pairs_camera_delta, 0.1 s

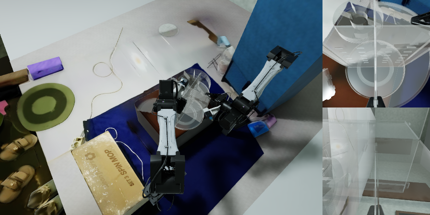R 244 -67 962, -70 -56 45, -10 -55 -83, 4. L 90 -34 884, 41 -13 90, 82 49 -30, 4. Camera 1023, 0 -52 -86

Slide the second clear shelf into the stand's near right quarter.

R: position x=-2 y=+5 z=+3 rotation rx=-1.5 ry=-0.5 rz=+0.1 grip=-4 | L: position x=+0 y=+3 z=+3 rotation rx=-1.1 ry=-0.9 rz=+0.4 grip=-4
